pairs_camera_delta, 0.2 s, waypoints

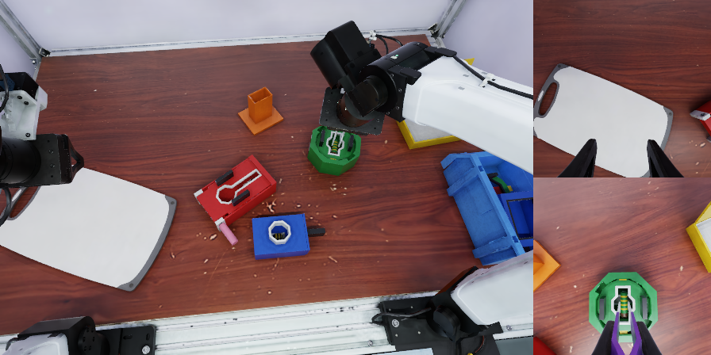R 153 -115 593, 11 -5 99, 98 19 -10, 18. L -321 -23 479, -4 -3 100, 100 -8 4, 47. Camera 617, 0 -44 -90

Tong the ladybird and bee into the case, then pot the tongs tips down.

R: position x=-1 y=-5 z=-12 rotation rx=+0.1 ry=-0.4 rz=+0.5 grip=-5 | L: position x=+1 y=+0 z=+0 rotation rx=+0.0 ry=+0.2 rz=+0.0 grip=+1
